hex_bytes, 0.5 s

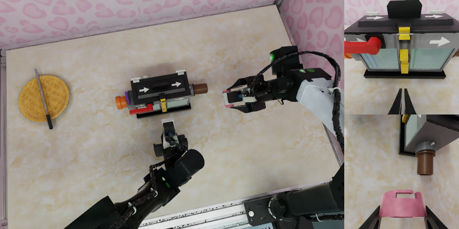R 198 668 248, -62 77 11, -20 -29 94, 56. L -14 702 163, -17 35 92, 98 0 18, 3. Camera 767, 0 96 28, 100 0 0

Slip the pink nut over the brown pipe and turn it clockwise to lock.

7038C69D2752A3575983B800800800800800800F76
